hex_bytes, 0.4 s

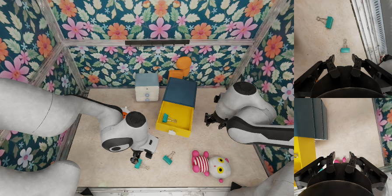R 351 701 402, 4 99 12, 96 0 -29, 51. L -45 769 276, -1 100 -1, -36 -1 -93, 62. Camera 889, -1 76 65, 100 1 0

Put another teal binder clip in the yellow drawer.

7FF80680580080080066D7AB8BF9438057F881435C
